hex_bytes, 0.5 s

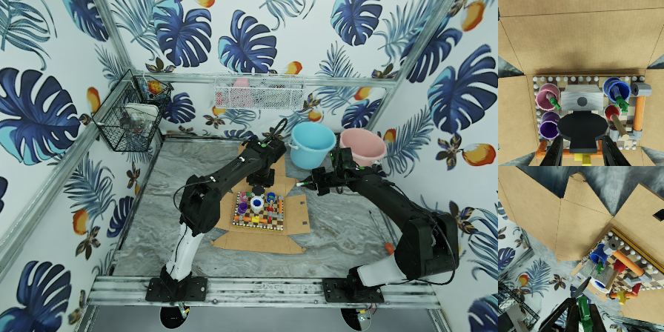R 241 677 485, -58 72 37, 21 58 -79, 10. L 63 695 489, 1 98 21, 99 1 -11, 35. Camera 854, 2 76 64, 100 -3 0

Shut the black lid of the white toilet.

800800800800800800F6F800800800800800800BCF
